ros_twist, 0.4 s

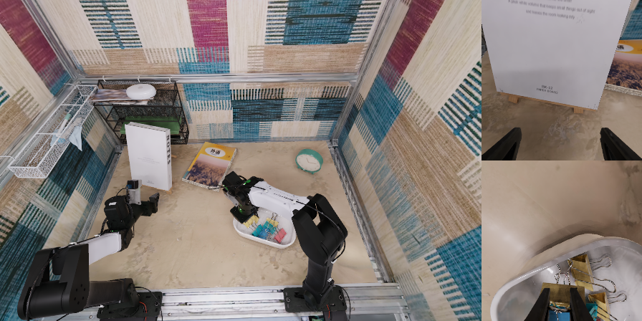R 282 -83 74, 14 5 -99, 67 -74 6, 19. L 365 307 112, 90 -11 -41, -11 -99 2, 79. Camera -112 -70 902, 63 0 -78, -3 -100 -2

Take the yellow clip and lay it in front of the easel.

right_twist: {linear: {x: 0.000, y: -0.003, z: 0.105}, angular: {x: 0.37, y: -0.13, z: 0.23}}
right_gripper: {position: 0.000}
left_twist: {linear: {x: -0.016, y: -0.045, z: 0.018}, angular: {x: -0.03, y: -0.03, z: -0.43}}
left_gripper: {position: 0.078}
